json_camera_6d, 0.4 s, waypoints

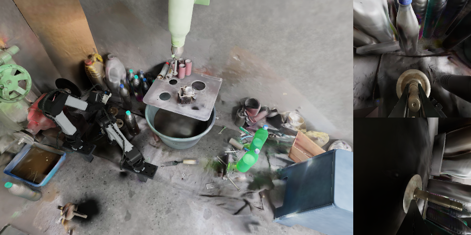R -492 75 1601, -17 -39 90, 2 -92 -39, 0. L -495 -86 1484, 31 -7 95, 89 37 -26, 17. Camera 1354, -1 -60 -80
{"right": {"position": [-0.492, 0.075, 1.601], "rotation": [-0.985, 0.050, -0.165, 0.019, -0.919, -0.394], "gripper": 0.000}, "left": {"position": [-0.495, -0.086, 1.484], "rotation": [0.334, -0.925, -0.178, 0.891, 0.372, -0.260], "gripper": 0.017}}

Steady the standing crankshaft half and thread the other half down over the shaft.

{"right": {"position": [-0.478, 0.101, 1.614], "rotation": [-0.988, 0.080, -0.130, -0.034, -0.945, -0.324], "gripper": 0.000}, "left": {"position": [-0.485, -0.088, 1.499], "rotation": [0.339, -0.918, -0.208, 0.887, 0.385, -0.254], "gripper": 0.000}}
